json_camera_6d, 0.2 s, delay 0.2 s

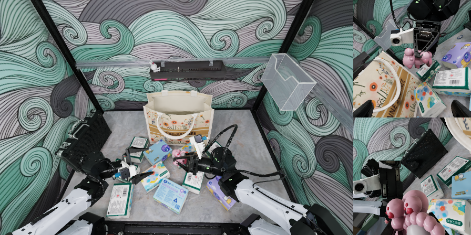R 4 169 619, -95 -14 27, 27 0 96, 37. L -116 178 609, 97 -18 15, 19 98 -2, 94. Camera 802, -4 -68 -73
{"right": {"position": [0.004, 0.169, 0.619], "rotation": [0.136, -0.990, -0.035, 0.268, 0.003, 0.963], "gripper": 0.037}, "left": {"position": [-0.116, 0.178, 0.609], "rotation": [0.145, -0.051, -0.988, 0.191, 0.981, -0.023], "gripper": 0.094}}

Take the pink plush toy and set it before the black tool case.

{"right": {"position": [-0.010, 0.175, 0.599], "rotation": [0.115, -0.993, -0.040, 0.178, -0.019, 0.984], "gripper": 0.000}, "left": {"position": [-0.111, 0.186, 0.595], "rotation": [0.098, 0.012, -0.995, 0.139, 0.990, 0.025], "gripper": 0.094}}
